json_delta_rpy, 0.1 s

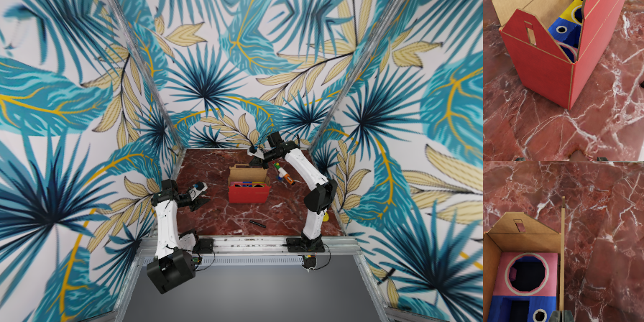R 365 -6 277, 1 79 -61, 100 0 2, 2. L 197 235 214, 41 -72 -56, -87 -50 0, 44. Camera -105 62 890, 63 -2 -78, -1 -100 2

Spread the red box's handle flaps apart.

{"right": {"grip": 0.00}}
